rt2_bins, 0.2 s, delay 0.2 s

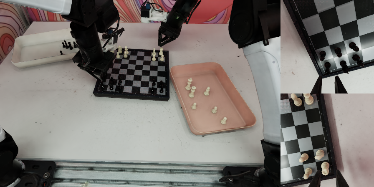R 474 -70 75, 11 37 -92, 97 -24 2, 22. L 284 129 69, 11 -4 -99, -37 -93 -1, 18. Camera -141 -8 483, 66 2 -75, 3 -100 0

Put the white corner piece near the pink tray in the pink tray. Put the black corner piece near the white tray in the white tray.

0 128 128 129 129 128 128 196 128 128 128 128 128 128 208
